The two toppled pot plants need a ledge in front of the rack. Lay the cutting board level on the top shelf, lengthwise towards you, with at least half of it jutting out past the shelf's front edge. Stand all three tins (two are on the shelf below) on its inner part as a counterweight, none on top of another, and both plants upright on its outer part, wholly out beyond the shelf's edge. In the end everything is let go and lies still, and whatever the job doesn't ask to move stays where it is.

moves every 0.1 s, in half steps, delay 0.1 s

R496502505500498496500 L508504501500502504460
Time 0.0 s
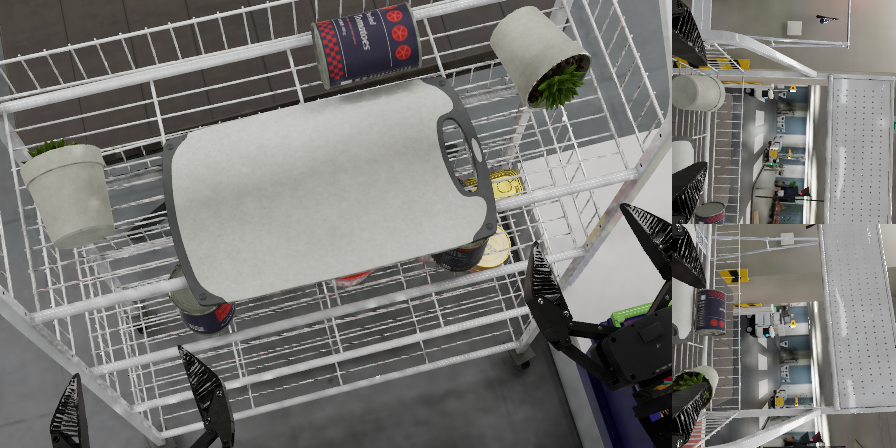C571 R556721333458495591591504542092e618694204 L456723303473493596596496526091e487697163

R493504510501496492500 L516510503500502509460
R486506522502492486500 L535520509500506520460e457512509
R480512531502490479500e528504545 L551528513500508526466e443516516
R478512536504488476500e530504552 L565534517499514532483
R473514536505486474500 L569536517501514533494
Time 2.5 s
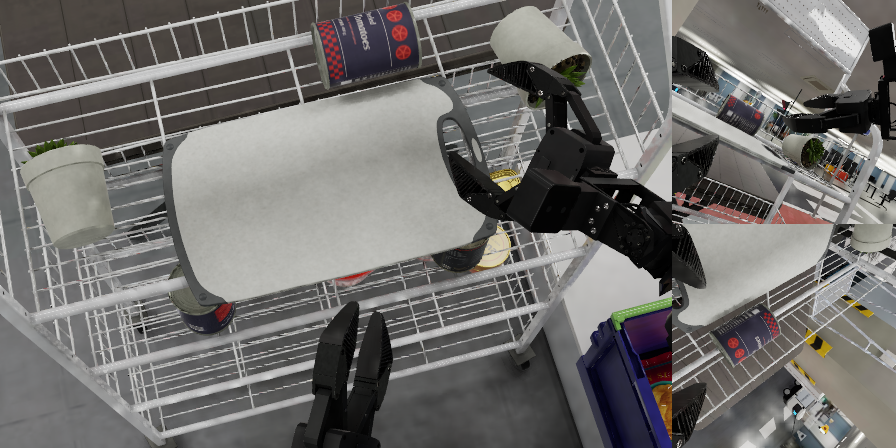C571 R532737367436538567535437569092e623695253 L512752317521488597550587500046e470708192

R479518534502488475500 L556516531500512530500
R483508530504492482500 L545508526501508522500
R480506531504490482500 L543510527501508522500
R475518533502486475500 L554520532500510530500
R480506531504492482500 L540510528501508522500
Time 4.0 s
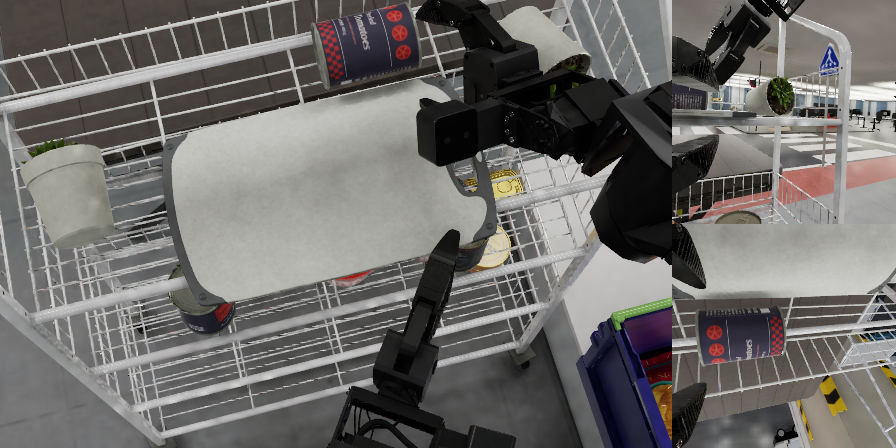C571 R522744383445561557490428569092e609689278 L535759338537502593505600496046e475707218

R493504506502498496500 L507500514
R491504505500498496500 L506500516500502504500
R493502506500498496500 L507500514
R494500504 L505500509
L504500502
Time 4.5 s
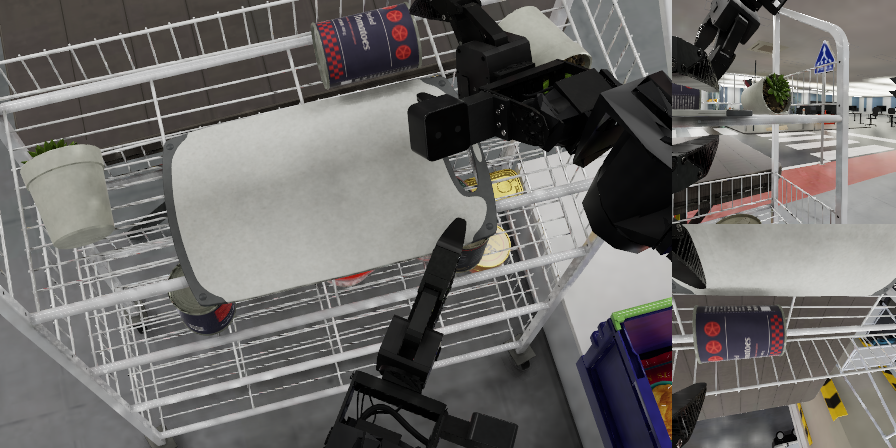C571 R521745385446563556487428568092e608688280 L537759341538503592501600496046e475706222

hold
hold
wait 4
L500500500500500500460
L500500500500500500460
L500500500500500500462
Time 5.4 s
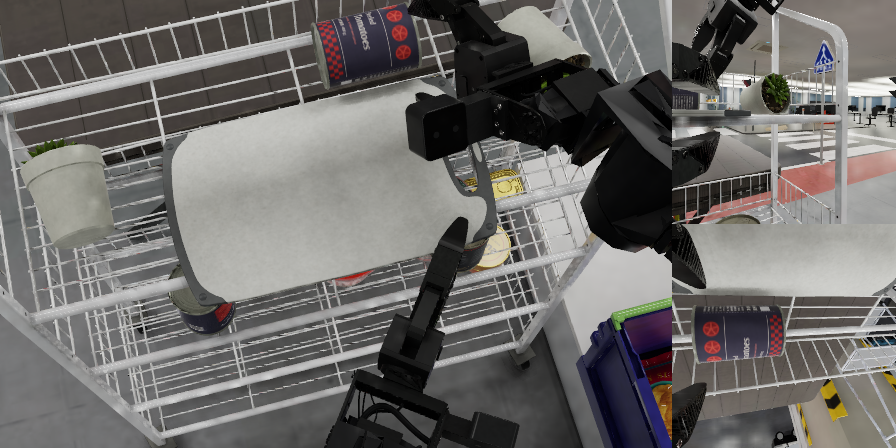C571 R520745385446563556487428568092e607688280 L537759341538503592501600496030e476706222

L500500500500500500480
L500502500499500502494
L500502500499500502494
L500500500500500500494
hold
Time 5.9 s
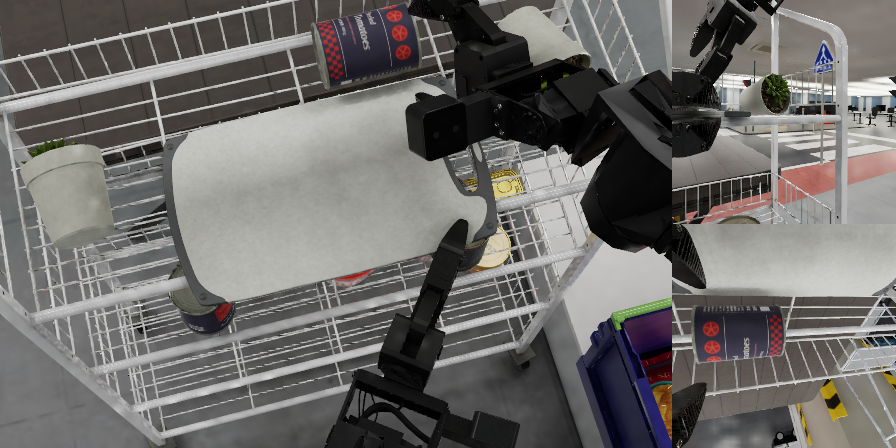C571 R520745385446563556487428568092e607688280 L537759341538503592501600496007e475706222

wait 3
L497500492500504500494
L495500487500508500494
L489500471500518500494
L486498457500526500494
R497506503500498500500 L473498447500530500494
R493510506500496500500 L471498442500534500494
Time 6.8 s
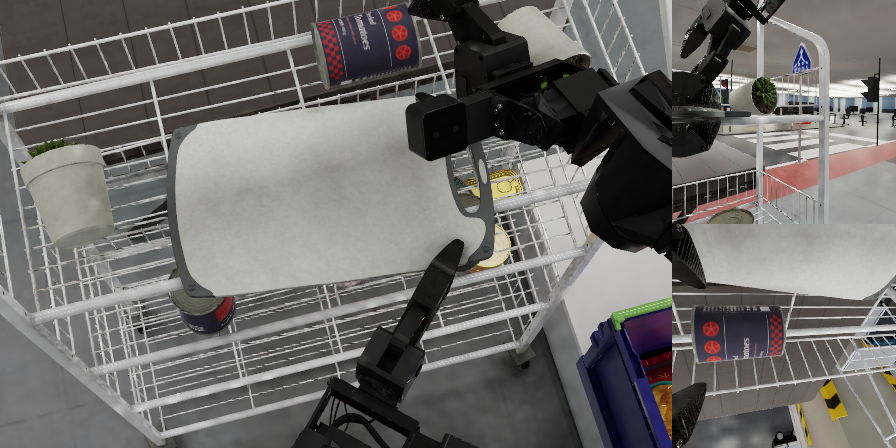C571 R520745385446563556486428568092e606688281 L535759332554502584501600496007e463705221

R489514510500496500500 L466498442502538501494e417474514
R484516513500496500500 L463500445502538501494e429470524
R478520516500494500500 L461500450502536501494
R476524520 L458500451502536501494
R487514514 L472500475502522501494
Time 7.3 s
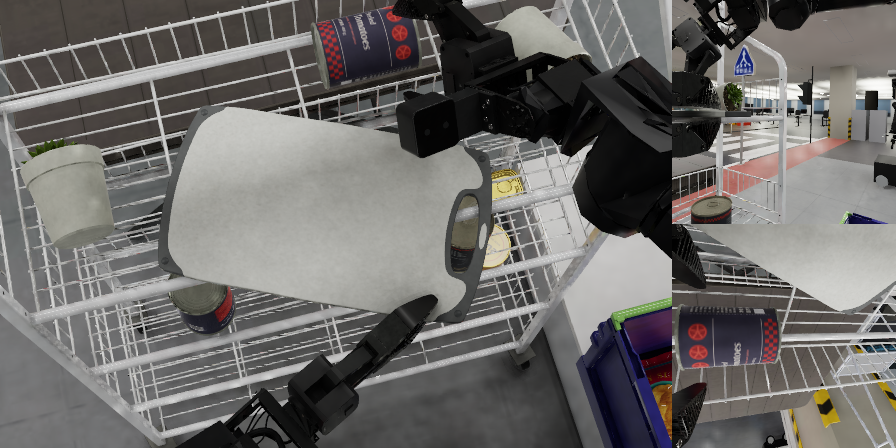C571 R516750388444563553483428567092e602687284 L528758318577501564502600497007e448700223

R487512510500498500500 L472500484499518502494
R487514514 L475498472500522500494
R487514514 L470500474502522501494
R492506509 L481500489502512501494
R493506506 L485500494499510502494
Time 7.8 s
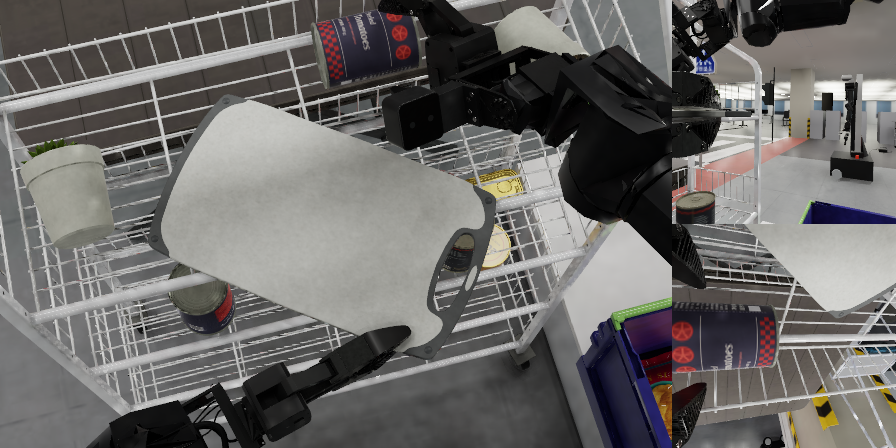C571 R513753390443563552482428567092e595686287 L522758311588500548501600497007e443695230

R494506508 L488500488500512500494
R493506506 L487500490502512501494
R495504507 L489500491500510500494
R494504504 L489500491500510500494
R497502503 L493500495
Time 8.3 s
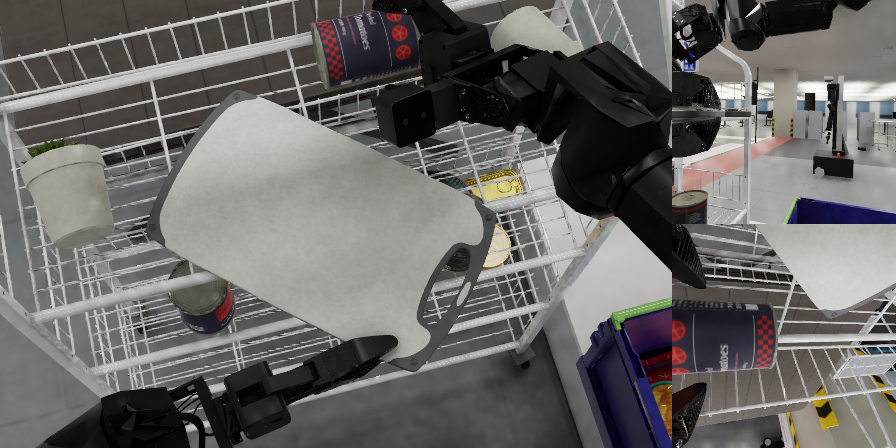C571 R512755392443563552482428567092e592685288 L518758308592500540502600497007e444693234

R496502505 L493500497501506503494
R494506508 L492500492500508500494
R495504507 L492500494
R497502503
hold
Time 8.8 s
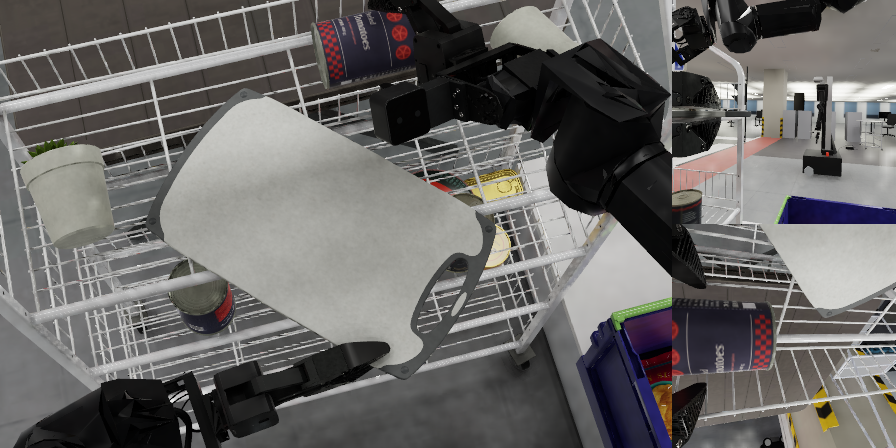C571 R511756393443563552482428567092e590684289 L517758307594500535501600497007e445692237

hold
hold
hold
R500498500500500500460 L500500500501500503518
R500498500500500500460 L500500500499500502518
R500498500500500500460 L501498503500500500516
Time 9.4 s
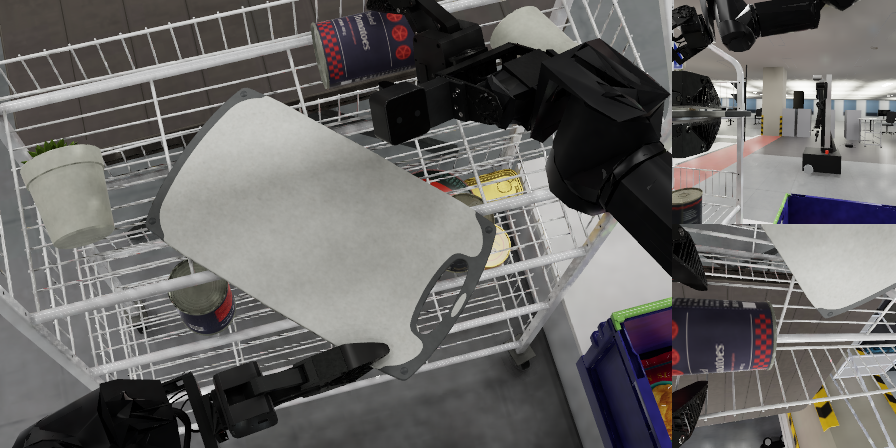C571 R511756393443563553482428567083e589684289 L516759306594501535500600497012e444692237

R500500500500500500460 L503496503501500498508
R500500500500500500460 L503496503501494498500
R500500500500500500460 L501498503500490500500
R502490496500500500460 L503498499501478498500
R503480493 L504496502501470498500
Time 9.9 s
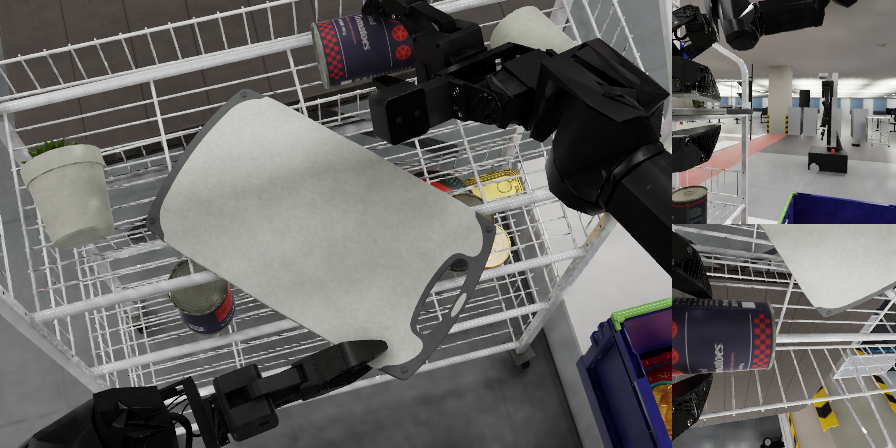C571 R511756393443563552482428567075e590684289 L516759307591502540500600497024e442692233

R503460488503498499490 L508498492499464497500
R503442488507496499490 L506496496499460497500
R501456494506496501490 L507496490499476497500
R500468491511492496490 L506496492499476497500
R497468486516488489490 L498496506500466500500
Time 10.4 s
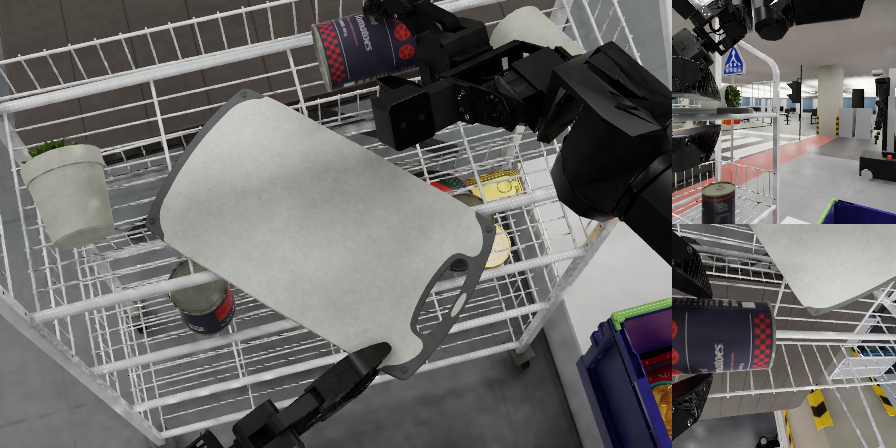C571 R511749389444564552477427564075e598686286 L516759308575502566499600498024e438697213

R493472491512492492490 L507496494499478497500
R491482490517488490490 L508498492499476497500
R490486487525482483490 L498498506500462500500
R487484484525480483490 L509498495499464497500
R488482488522482485490 L510498491499474497500
